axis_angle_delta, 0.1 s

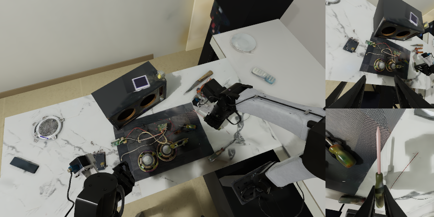R 291 -257 45, -2 0 -100, 42 -91 -1, 19. L 245 154 217, 57 -22 -79, 16 -92 37, 62. Camera 171 40 720, 37 -17 -91, -41 -91 0

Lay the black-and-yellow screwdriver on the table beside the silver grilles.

right position: -0.4 2.6 4.2; rotation: 0.93 0.35 -0.11 5.7; gripper: 0.0
left position: 0.0 0.0 0.0; rotation: -0.81 0.19 -0.56 0.1; gripper: 6.1
